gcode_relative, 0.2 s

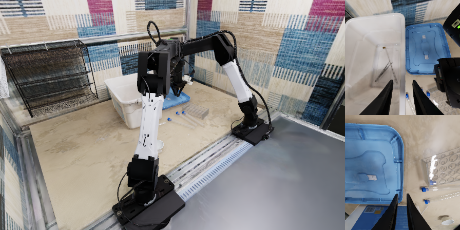R 402 -179 83, 0 1 -100, -99 10 0, 19. L 407 -58 203, 65 -2 -76, -13 -99 -9, 39. Camera -327 460 564, 65 -54 -54, -64 -77 0

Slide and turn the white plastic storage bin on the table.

T1 G91 G1 X0.0 Y0.0 Z0.0 A0.0 B0.0 C0.0 S17.6
T2 G91 G1 X-0.7 Y1.4 Z-16.0 A0.1 B0.1 C0.0 S40.0
